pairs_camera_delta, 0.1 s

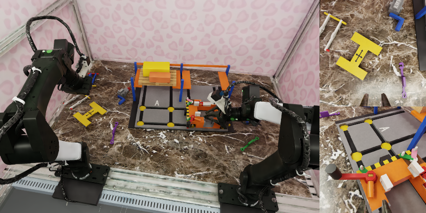R 201 36 826, -76 6 65, 45 -67 60, 19. L -295 -56 779, 6 30 95, 99 12 -10, 15. Camera 746, 0 -67 -74

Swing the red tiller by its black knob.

R: position x=-1 y=+2 z=-1 rotation rx=-0.3 ry=-0.2 rz=+0.0 grip=+2 | L: position x=+0 y=+0 z=+0 grip=+1
